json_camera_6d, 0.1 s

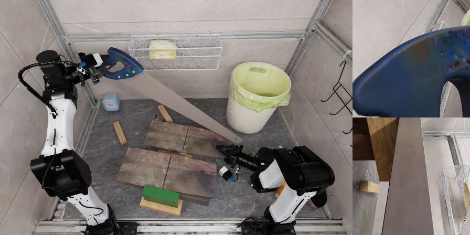R 185 136 829, -87 -36 32, -1 -65 -76, 19. L -233 -202 677, 83 -46 32, 42 89 20, 27. Camera 876, -2 -64 -77
{"right": {"position": [0.185, 0.136, 0.829], "rotation": [-0.485, 0.668, -0.565, -0.011, -0.650, -0.760], "gripper": 0.019}, "left": {"position": [-0.233, -0.202, 0.677], "rotation": [0.375, 0.026, -0.927, 0.421, 0.886, 0.195], "gripper": 0.027}}

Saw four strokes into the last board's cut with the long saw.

{"right": {"position": [0.185, 0.136, 0.829], "rotation": [-0.485, 0.669, -0.563, -0.011, -0.649, -0.761], "gripper": 0.000}, "left": {"position": [-0.208, -0.179, 0.670], "rotation": [0.387, 0.090, -0.918, 0.397, 0.882, 0.254], "gripper": 0.000}}
